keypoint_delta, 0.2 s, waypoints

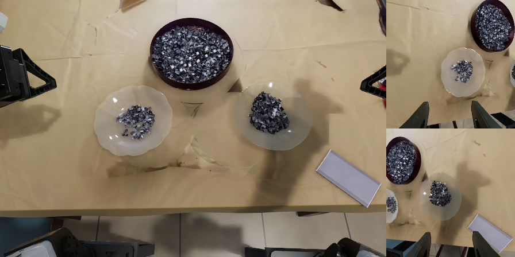R 288 340 213, -27 86 43, 93 35 -13, 53. L -260 339 225, 25 86 44, 94 -32 8, 53. Camera 548, -2 91 40, 100 2 0

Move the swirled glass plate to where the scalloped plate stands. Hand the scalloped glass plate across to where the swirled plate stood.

R508529501478477503460494505 L495526492519477509537495505
